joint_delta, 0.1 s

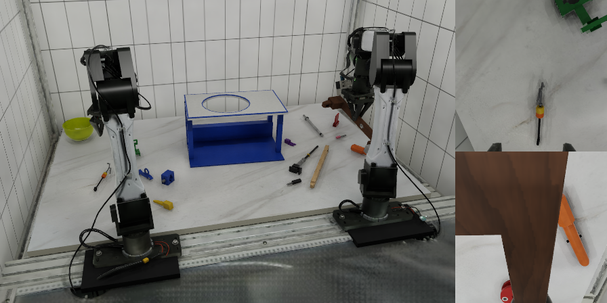R joints -17 101 91 -79 0 -25, 308 -400 147, 0 0 -100, 14 -99 0, 12. L joints 7 97 83 -59 -7 29, 370 363 142, 26 14 -95, -34 -91 -23, 39. Camera -759 259 685, 85 -19 -49, -22 -98 0

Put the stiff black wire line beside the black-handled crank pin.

R500500500500500500488 L557540461529566568501
